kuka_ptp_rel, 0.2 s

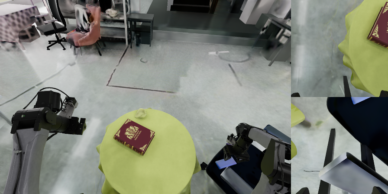R joints -18 116 77 -62 3 -12, 300 -451 17, -20 2 -98, -9 -100 -1, 71. L joints 14 76 98 -84 6 12, 272 400 314, 46 2 -89, 1 -100 -2, 92. Camera -46 67 850, 71 3 -71, 7 -100 2

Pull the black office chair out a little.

R: PTP_REL {A1 -0.05, A2 0.08, A3 0.11, A4 -0.12, A5 -0.13, A6 -0.13}
R: GRIP(69.9)
